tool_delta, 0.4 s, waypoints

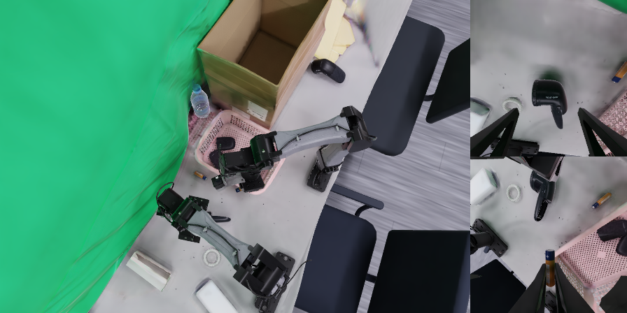R 27 1032 194, -17 95 -27, -32 20 93, 14. L -134 1106 92, -3 100 2, 21 -1 98, 92. Camera 1200, 0 96 27, 100 0 0

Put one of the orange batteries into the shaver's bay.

R500500500500500500486 L492499508502496500500
